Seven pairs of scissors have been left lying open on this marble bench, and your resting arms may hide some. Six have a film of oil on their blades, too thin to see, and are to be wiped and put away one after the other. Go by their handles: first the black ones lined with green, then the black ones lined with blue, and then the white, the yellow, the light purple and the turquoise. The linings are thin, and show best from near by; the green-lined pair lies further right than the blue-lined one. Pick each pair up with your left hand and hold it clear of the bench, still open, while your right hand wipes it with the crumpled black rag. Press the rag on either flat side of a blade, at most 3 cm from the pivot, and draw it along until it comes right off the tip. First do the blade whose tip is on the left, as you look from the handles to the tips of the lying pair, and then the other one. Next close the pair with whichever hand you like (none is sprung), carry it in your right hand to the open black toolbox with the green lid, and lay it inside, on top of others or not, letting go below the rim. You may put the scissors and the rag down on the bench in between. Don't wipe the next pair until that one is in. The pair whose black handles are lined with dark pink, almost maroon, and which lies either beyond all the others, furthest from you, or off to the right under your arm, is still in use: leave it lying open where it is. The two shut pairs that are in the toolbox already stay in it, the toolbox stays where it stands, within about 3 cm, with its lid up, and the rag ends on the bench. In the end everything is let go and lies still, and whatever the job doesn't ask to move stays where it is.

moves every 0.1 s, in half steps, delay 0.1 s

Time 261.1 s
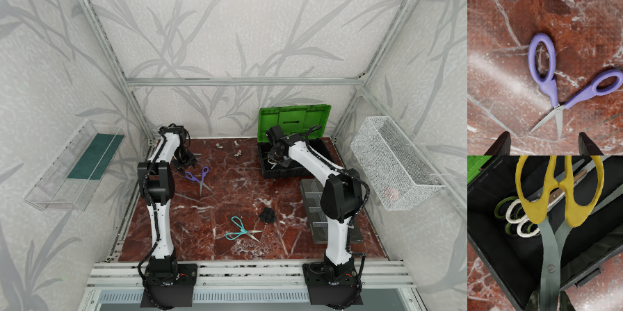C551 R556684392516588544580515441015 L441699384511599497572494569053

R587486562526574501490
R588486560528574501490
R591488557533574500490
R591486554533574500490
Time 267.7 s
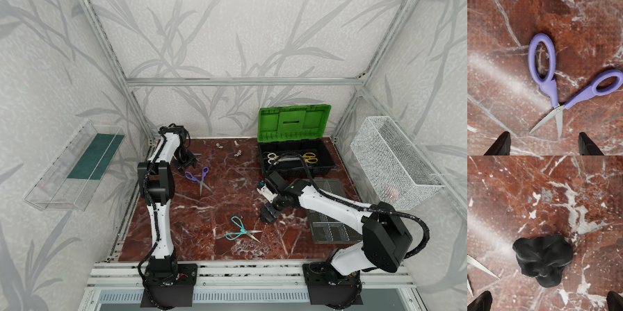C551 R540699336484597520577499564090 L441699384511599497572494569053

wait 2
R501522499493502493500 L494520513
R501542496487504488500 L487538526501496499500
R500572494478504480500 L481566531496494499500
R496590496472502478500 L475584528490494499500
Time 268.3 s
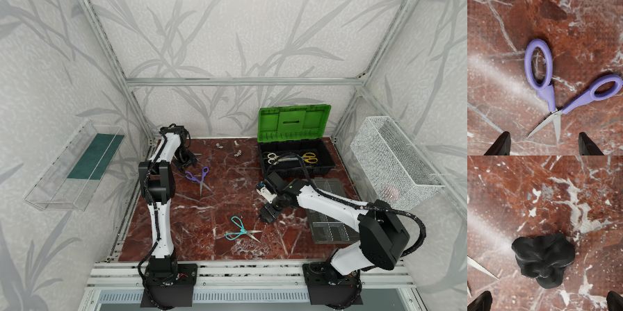C551 R540702336487598516577500564090 L441702386511599497572494569053

R493578502476502479500 L476578518489494498500
R490560505482502484500 L481564510489494498500
R490542505488502489500 L490544502491496498500
R492534503490502491500 L496532502493498499500
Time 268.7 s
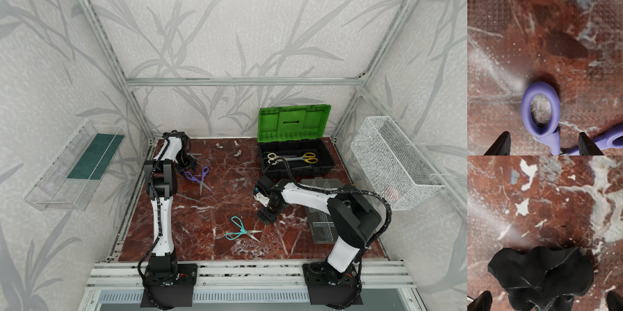C551 R540715335498600504577499564090 L438715389511599491571498571053

R496528502491502492500 L497528497493498499500
R497524500493500493500 L497526492491498498500
R499522499493500493500 L498528487490498499500
R501526496493500493500 L498532485489498498500
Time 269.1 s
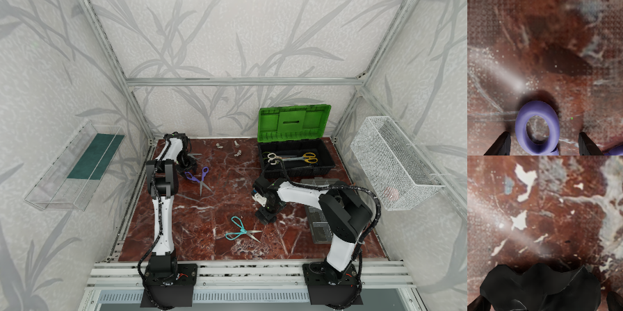C551 R540718336500600501577499564090 L438718390511599489571499571053

R501526496493502493460 L498532485489498498460
R502524494494502495460 L498532485489498498460
R505524494494502492460 L498532485490498499465
R507524495494500492460 L496532483490498499469
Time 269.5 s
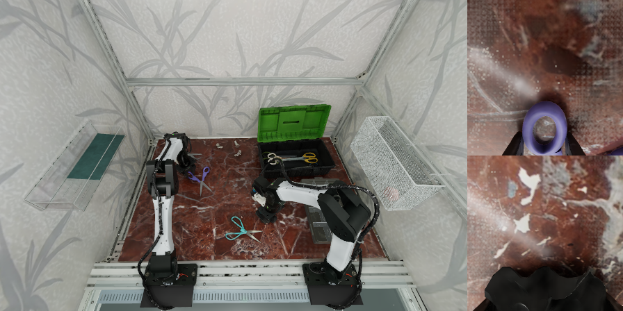C551 R539718336499600500577500564077 L438718390512599489570500571032

R505524494494500492460 L496532483490498499469
R505524494495500493490 L496532483490498499469
R496496507507504504490 L497502497500496500490
R486468519518506513490 L496472510511492499490
R472426531537512533490 L516442506517486499490
R463388539551516551490 L534412501522482496490
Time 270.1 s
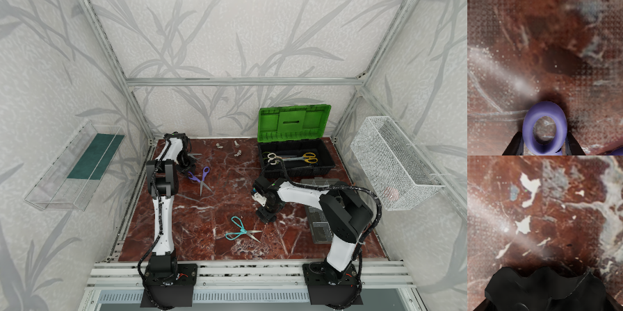C551 R538716337496600504577500563077 L438718390512599490570499572032

R465372536564524570490 L579406477519474493490
R465372533568528582490 L619408459514470491490
R471382530568530592490 L648426439505466491490
R469378534568528601490 L655446429498464490490
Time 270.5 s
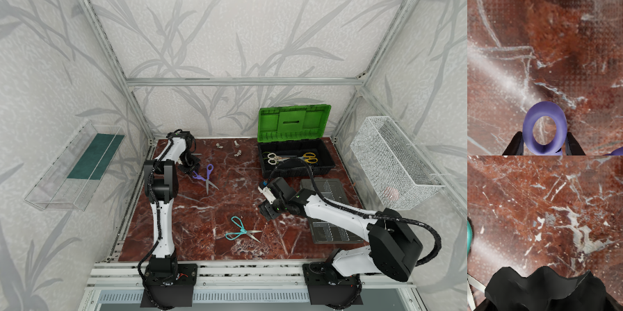C551 R536699338467587536582508557077 L449708385512599496562496578032

R470370540570524608490 L646456421492460491490
R473360543572522612490 L635456417491456492490
R481394539556518585490 L630452420493458493490
R489426533542514559490 L627450420494460495490
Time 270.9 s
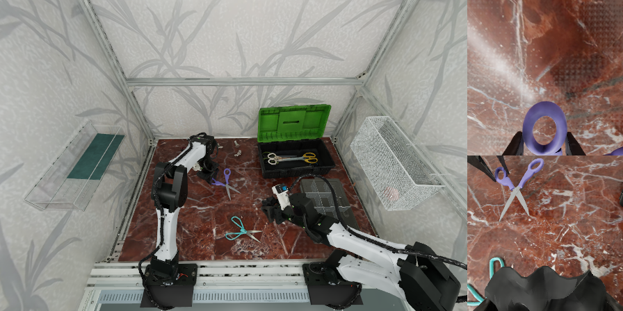C551 R536691339442553562581528552077 L474705372513599493552499585032

R492436530529510539490 L598456435496470496490
R493446526521508527490 L568464448497480497490
R493450520517506520490 L532472467497486497490
R493458517512504516490 L505476483497488497490
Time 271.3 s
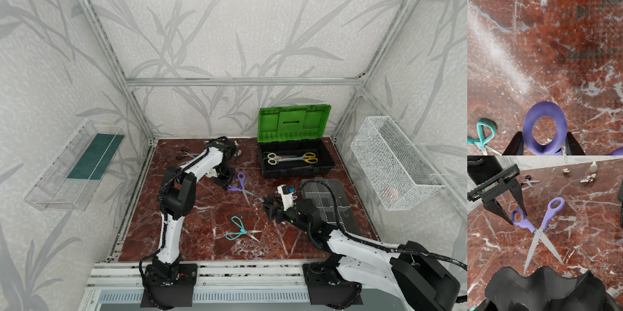C551 R535687341437536569578535553077 L491701362513599492545501590032

R495470514509504511490 L495476488498490496490
R496474513508504509490 L495476488500494497490
R498478511506504508490 L495476488
R499482510505502507490 L495476488
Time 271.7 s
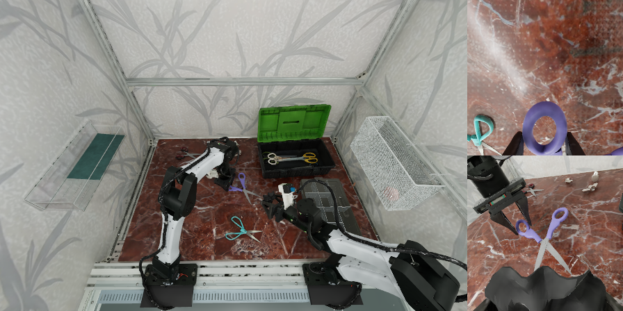C551 R534684342436532570577536553077 L492701362513599492542502591032

R500488506 L497478489
R500494503 L498486493
L498496496
L498504496
